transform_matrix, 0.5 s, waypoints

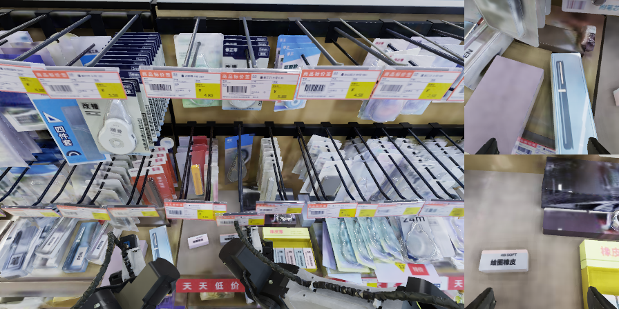R 257 -76 74, 80 1 -60, 4 -100 3, 76. L 192 196 97, 74 22 -64, 28 -96 0, 73. Camera -63 -7 737, 71 -4 -70, -4 -100 2
right matrix: 0.599 0.038 0.800 0.257 0.043 -0.999 0.014 -0.076 0.800 0.026 -0.600 0.074; gripper: 0.076
left matrix: 0.611 0.284 0.739 0.192 0.183 -0.959 0.217 0.196 0.770 0.002 -0.638 0.097; gripper: 0.073

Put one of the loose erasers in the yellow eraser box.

right matrix: 0.641 0.053 0.766 0.295 0.032 -0.999 0.042 -0.032 0.767 -0.002 -0.642 0.058
left matrix: 0.725 0.163 0.669 0.170 0.112 -0.987 0.118 0.225 0.680 -0.011 -0.734 0.110; gripper: 0.074
